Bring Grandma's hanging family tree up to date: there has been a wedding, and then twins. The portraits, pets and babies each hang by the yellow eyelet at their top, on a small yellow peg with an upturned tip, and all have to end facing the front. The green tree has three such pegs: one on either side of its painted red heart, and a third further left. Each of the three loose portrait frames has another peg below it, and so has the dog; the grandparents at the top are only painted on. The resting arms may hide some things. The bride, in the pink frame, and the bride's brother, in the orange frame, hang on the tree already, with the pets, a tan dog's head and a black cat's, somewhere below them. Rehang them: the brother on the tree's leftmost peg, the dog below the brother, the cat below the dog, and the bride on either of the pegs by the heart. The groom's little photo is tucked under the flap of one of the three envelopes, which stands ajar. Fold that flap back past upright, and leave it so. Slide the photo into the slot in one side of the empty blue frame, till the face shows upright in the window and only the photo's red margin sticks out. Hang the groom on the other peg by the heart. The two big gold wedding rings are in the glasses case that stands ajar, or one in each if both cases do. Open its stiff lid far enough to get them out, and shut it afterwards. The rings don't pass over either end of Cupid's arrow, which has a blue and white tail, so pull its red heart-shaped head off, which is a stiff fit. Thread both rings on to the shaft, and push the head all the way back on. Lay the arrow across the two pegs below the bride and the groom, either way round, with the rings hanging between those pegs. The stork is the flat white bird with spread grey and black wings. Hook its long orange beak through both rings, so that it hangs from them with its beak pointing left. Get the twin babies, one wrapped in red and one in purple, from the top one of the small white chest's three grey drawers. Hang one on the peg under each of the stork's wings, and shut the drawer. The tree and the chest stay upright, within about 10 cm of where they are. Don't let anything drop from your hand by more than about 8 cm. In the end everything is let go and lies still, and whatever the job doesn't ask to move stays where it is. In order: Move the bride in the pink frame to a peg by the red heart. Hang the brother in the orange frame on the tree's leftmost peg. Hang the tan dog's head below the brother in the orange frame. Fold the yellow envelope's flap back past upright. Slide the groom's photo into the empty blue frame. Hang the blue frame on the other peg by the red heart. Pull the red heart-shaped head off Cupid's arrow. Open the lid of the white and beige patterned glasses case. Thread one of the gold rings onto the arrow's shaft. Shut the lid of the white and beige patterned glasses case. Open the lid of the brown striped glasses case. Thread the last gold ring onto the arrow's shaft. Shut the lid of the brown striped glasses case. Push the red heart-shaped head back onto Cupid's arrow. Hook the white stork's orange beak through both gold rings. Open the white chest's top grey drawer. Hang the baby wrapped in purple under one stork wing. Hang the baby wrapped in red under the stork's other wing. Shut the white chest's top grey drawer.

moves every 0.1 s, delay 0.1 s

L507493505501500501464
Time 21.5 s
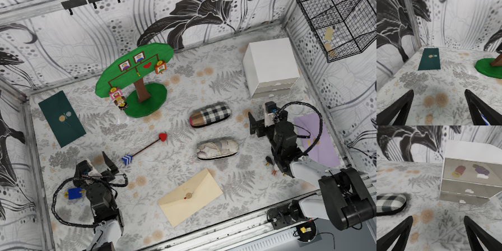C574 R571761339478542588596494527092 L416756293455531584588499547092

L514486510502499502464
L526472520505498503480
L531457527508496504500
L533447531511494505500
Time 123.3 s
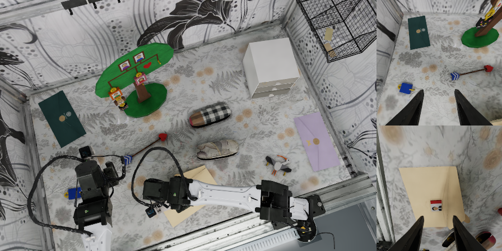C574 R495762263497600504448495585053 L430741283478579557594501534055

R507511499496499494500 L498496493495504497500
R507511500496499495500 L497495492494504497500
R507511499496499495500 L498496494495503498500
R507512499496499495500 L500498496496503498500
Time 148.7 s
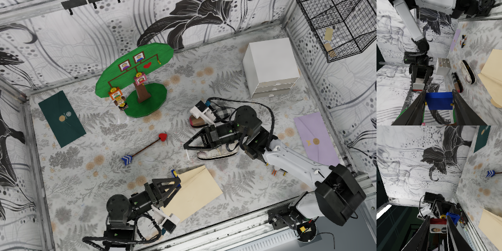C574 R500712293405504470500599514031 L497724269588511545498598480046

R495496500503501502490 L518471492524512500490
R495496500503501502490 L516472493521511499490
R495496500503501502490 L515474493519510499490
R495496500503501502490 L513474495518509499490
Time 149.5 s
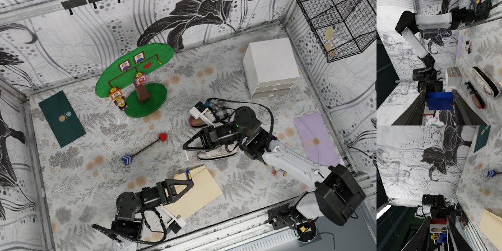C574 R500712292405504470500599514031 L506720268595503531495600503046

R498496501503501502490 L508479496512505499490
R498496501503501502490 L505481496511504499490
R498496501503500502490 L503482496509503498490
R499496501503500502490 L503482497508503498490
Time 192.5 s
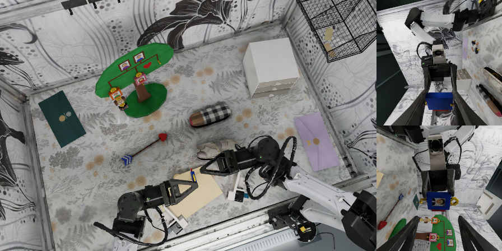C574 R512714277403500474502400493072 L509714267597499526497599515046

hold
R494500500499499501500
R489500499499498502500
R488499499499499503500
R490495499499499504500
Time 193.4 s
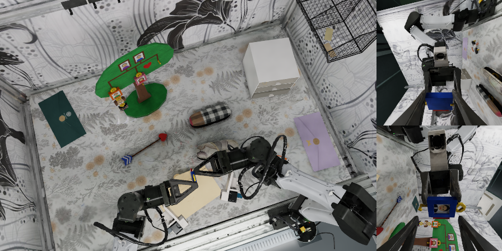C574 R507715277404499472503400494072 L509714267597499526497599515046

R493494499
R493494499
R495495500
R498496500
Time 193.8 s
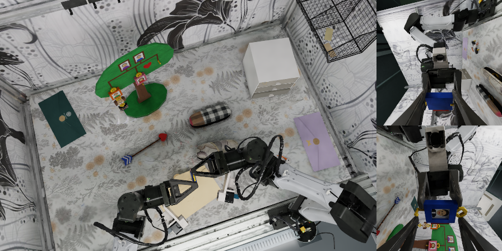C574 R505714276404498472504400494072 L509714266597499526497599515046

R499497500
R500496500
R500496500
R500496500
R500496500
R500496500
R500497500
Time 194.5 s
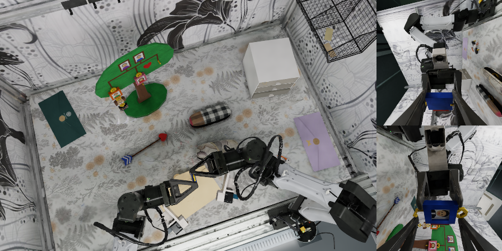C574 R504714276404498473504400494072 L509714266597499526497599515046

R500498500
hold
hold
hold
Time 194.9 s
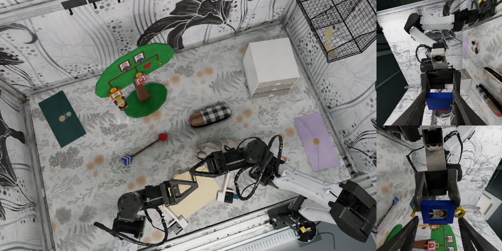C574 R504714276404497473505400494072 L509714266597499526497599515046

hold
R500500500500500500460
R500500500500500500460
R500500500500500500460
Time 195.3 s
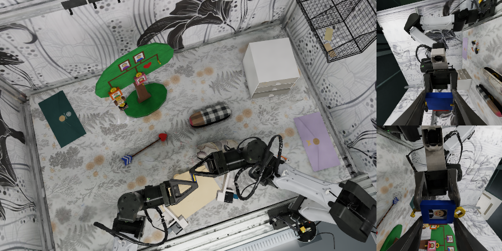C574 R504714276404497473505400495050 L509714266597499526497599515046

R500500500500500500460
R500500500500500500460
R500500500500500500460
hold
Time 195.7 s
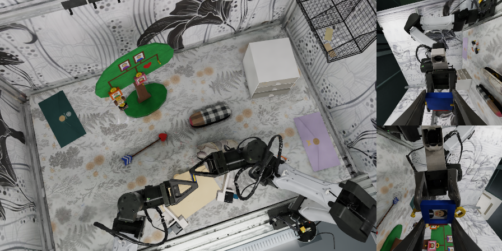C574 R504714276404497473505400495045 L509714266597499526497599515046

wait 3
L500500500500500500526
L500500500500500500526
L500500500500500500523
hold
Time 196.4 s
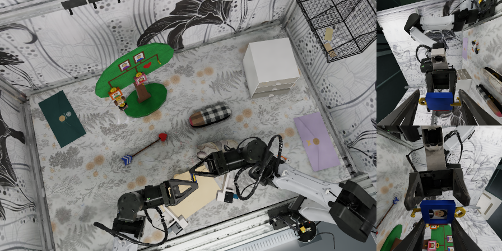C574 R504714276404497473505400495045 L509714266597499526497599515070

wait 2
L493500498500502500500
L487500496500504500500
L478496494499503500500
L476493491499503500500
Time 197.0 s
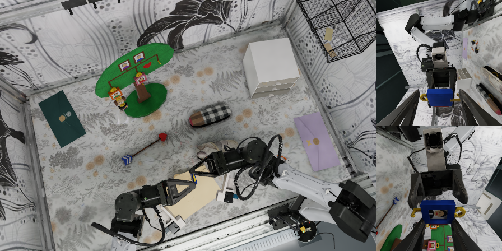C574 R504714276404497473505400495045 L506714267597499525497599516070

L479493489499503500500
L483493487499504500500
L486495489499503500500
L487496490498503500500
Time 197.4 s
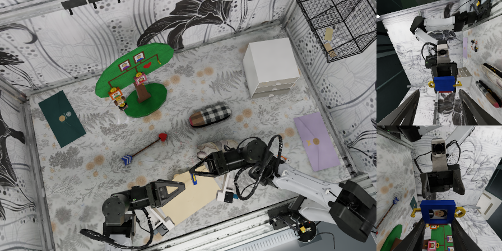C574 R504714276404497473505400495045 L499711265597499524497599517070

L489497491
L491498492
L492499493
L492500494
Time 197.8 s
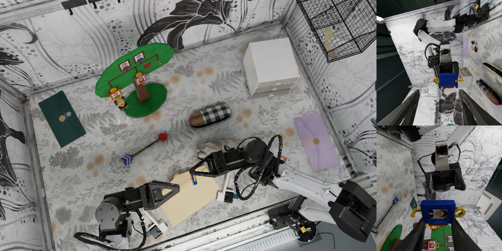C574 R504714276404497473505400495045 L496709264597498522498598518070

L491501495497500500500
L493503496496500500500
L496505497496500499500
L498506498496500499500
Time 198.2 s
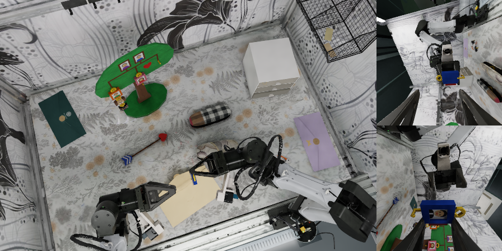C574 R504714276404497473505400495045 L493707263597499522497598519070

L498507499496500499500
L498506499496499499500
L498506499496499499500
L499507500496499499500
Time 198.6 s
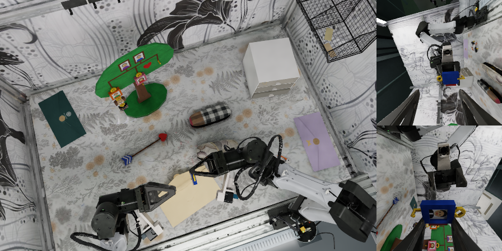C574 R504714276404497473505400495045 L493707262598499521497598519070

L498507500496499499500
L498507501495499499500
L498507501495499499500
L498507501495498499500
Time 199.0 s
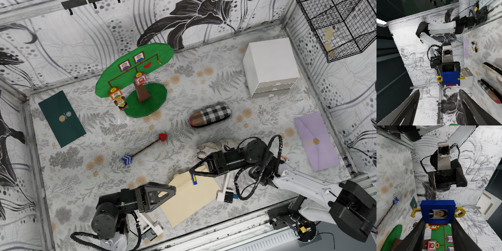C574 R504714276404497473505400495045 L493707262598499521497598519070

L498507501495498499500
L498507501496498499500
L498506501496498499500
L498506501497498499500
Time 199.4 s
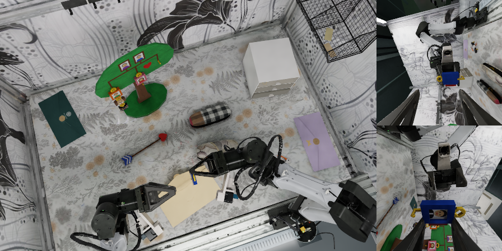C574 R504714276404497473505400495045 L493707262598499521497598518070

L498507501497498499500
L498506501497498499500
L498506501497498499500
L498506501497498499500
L498506501497498499500
L498506501497498499500
L499505501
L499503501
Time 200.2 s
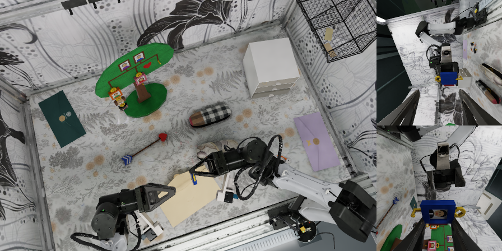C574 R504714276404497473505400495045 L493708262598499521498599516070

hold
hold
hold
R499500506500504500490
R498500513499508500490
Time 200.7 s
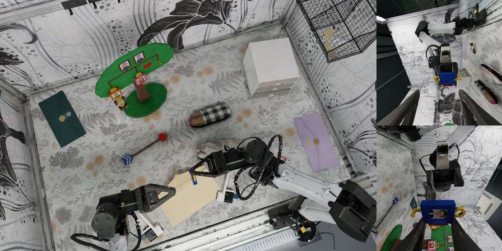C574 R504714276404497473505400495045 L493709262598499521498599515070

R495501526499515500490
R494501536499520500490
R492502546498524500490
R491501552498527500490
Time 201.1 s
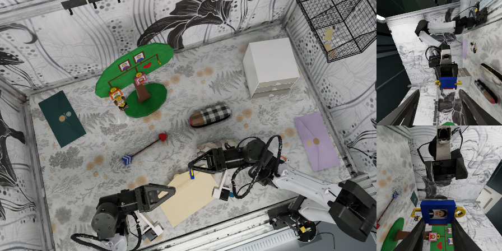C574 R503714280402497482504400495045 L493709262597499522498599515070

R491500556499529500490
R493499557499530500490
R495499558499531500490
R495501558499531499490
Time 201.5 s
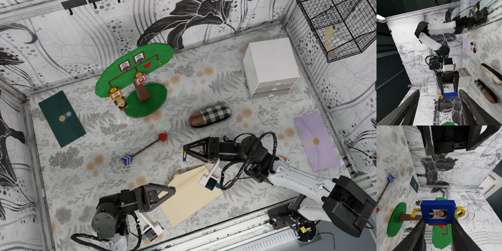C574 R499714295400497509503400496045 L493709262597498523498599515070

R496502558499531499490
R496502558499530499490
R497503557499530499490
R497502554499530499490
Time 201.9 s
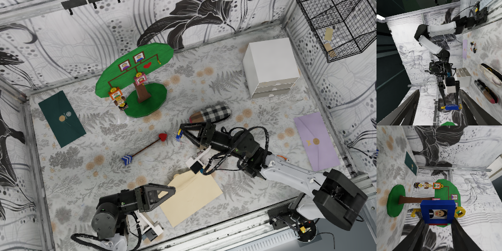C574 R497715312407498537501400497045 L493709262597498523498599515070

R498502553499530499490
R498501552499530499490
R499502553499530499490
R500503552498530499490
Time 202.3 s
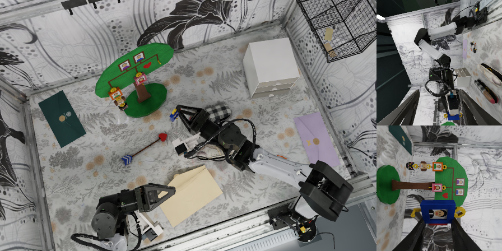C574 R495715327421499561500400498045 L493709262597498523498599515070

R500504551498530499490
R501504550498530499490
R499504547498526499490
R499504542498521499490
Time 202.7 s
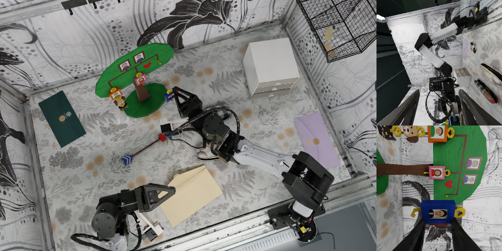C574 R492715342441500581499400498045 L493709262597498523498599515070

R499505535498516499490
R502505524498511499490
R500505519498507499490
R498504517498505499490
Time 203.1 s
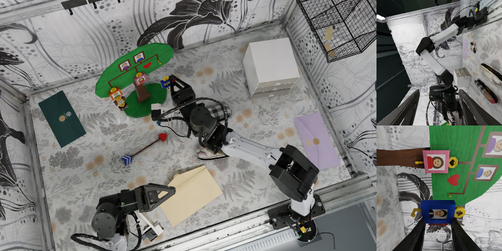C574 R490715350453501588498400500045 L493709262597498523498599515070

R496503518499503500490
R497505517
R499506516
R499505516
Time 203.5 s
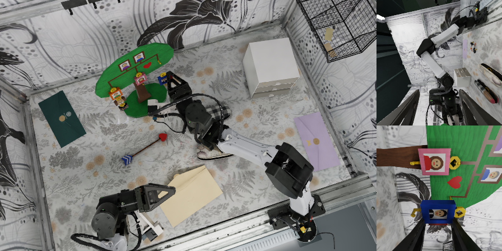C574 R488715353454501589498400500045 L493709262597498523498599515070

R499503515
R499502515
R499503513
R500504510
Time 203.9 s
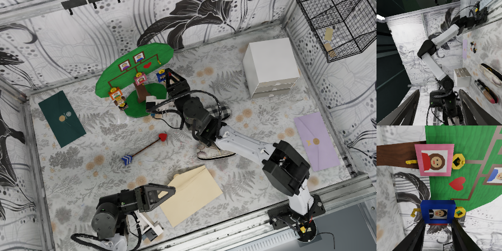C574 R487715356455501589498400500045 L493709262597498523498599515070

R501505508
R502504507
R502504507
R502503507
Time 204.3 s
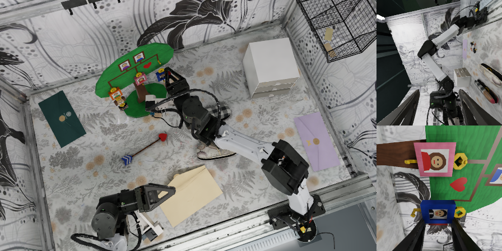C574 R486716357455502590498400501045 L493709262597498523498599515070

R502503507
R502503507
R502503507
R502503507
R502503506
R501502504
hold
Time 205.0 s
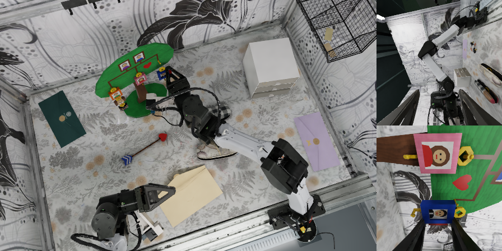C574 R487716358456502590498400501045 L493709262597498523498599515070

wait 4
R500498502
R500497505
R500497507
R500498508
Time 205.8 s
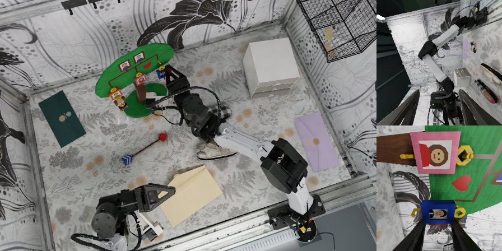C574 R487715359456501590498400501045 L493709262597498523498599515070

R500500505
R500502503
R500502501
hold
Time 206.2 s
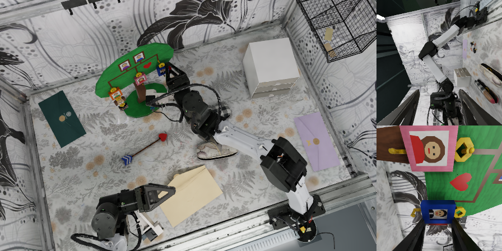C574 R487715361456501590498400501045 L493709262597498523498599515070

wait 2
R500501503
R498501505
R497500506
R497501506
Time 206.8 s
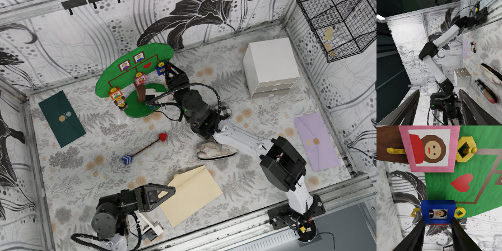C574 R486715361456502590498400501045 L493709262597498523498599515070

R498501504
R499501503
R499501502
R500501502
